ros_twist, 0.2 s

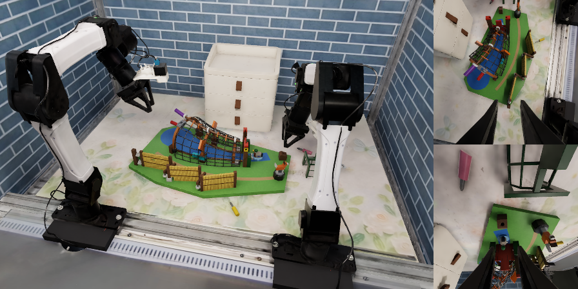R 360 -225 100, -5 25 -97, -99 -14 1, 36. L 251 196 249, 7 -49 -87, -99 -16 1, 36. Camera -467 -153 704, 77 15 -62, 20 -98 0

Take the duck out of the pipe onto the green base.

right_twist: {linear: {x: -0.005, y: 0.128, z: -0.017}, angular: {x: 0.02, y: 0.01, z: 0.01}}
right_gripper: {position: 0.036}
left_twist: {linear: {x: 0.000, y: 0.000, z: 0.000}, angular: {x: 0.00, y: 0.00, z: 0.00}}
left_gripper: {position: 0.037}
